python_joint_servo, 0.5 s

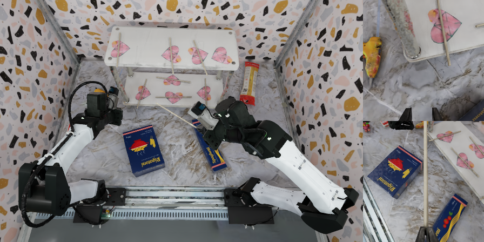R joints 48 61 74 -59 -5 -7, 178 -83 306, 41 58 -71, 83 -56 2, 4. L joints -6 73 43 -19 5 7, 341 252 133, 65 -16 -75, -25 -97 -1, 23. Camera -125 -13 946, 46 -1 -89, 0 -100 1
right.servo_j([0.829, 1.057, 1.300, -1.038, -0.092, -0.116])
right.gripper.move(0.004)
left.servo_j([-0.102, 1.271, 0.751, -0.326, 0.085, 0.120])
left.gripper.move(0.023)

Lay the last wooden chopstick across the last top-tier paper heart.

right.servo_j([0.428, 1.231, 1.738, -1.232, -0.081, -0.119])
right.gripper.move(0.000)
left.servo_j([0.073, 1.170, 0.735, -0.453, 0.193, 0.230])
left.gripper.move(0.024)
